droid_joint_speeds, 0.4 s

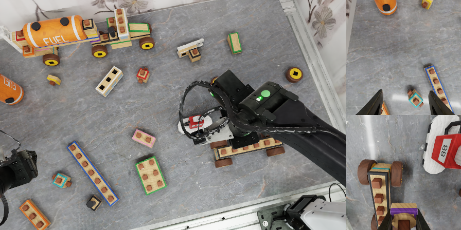R joints 26 94 70 -66 0 -67, 255 -177 104, 0 0 -100, 100 6 0, 30. L joints 11 70 54 -44 4 5, 296 359 155, 50 5 -87, 10 -99 0, 65. Camera 162 7 759, 26 -6 -96, -22 -98 0

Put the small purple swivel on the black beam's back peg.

[0.22, -0.10, -0.07, -0.02, 0.00, 0.25, 1.00, 0.00, 0.00, 0.00, 0.00, 0.00, 0.00, 0.30]
